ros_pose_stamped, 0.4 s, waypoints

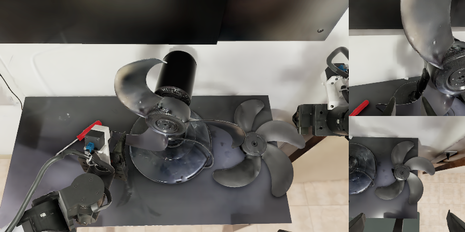R 280 -351 413, 47 1 -88, 2 -100 0, 92. L 251 112 379, 95 -25 -20, -24 -97 8, 28. Camera -4 -6 1018, 43 -3 -90, -2 -100 2
right_pose: {position: {x: 0.2800, y: -0.3512, z: 0.4126}, orientation: {x: -0.970, y: -0.012, z: -0.244, w: 0.003}}
right_gripper: {position: 0.0918}
left_pose: {position: {x: 0.2511, y: 0.1116, z: 0.3786}, orientation: {x: 0.772, y: -0.067, z: 0.623, w: 0.109}}
left_gripper: {position: 0.0276}

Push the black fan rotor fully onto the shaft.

left_pose: {position: {x: 0.2375, y: 0.0201, z: 0.3596}, orientation: {x: 0.685, y: -0.068, z: 0.722, w: 0.068}}
left_gripper: {position: 0.0271}
